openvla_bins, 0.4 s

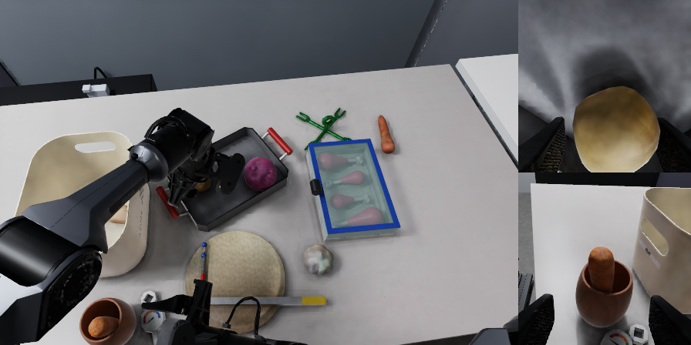R -155 222 457, -92 1 40, 18 -88 43, 68. L -137 10 717, -11 30 95, -35 88 -32, 63. Camera 639, 0 -53 -85

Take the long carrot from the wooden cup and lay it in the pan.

124 126 130 129 129 126 158 128 126 124 128 128 128 158
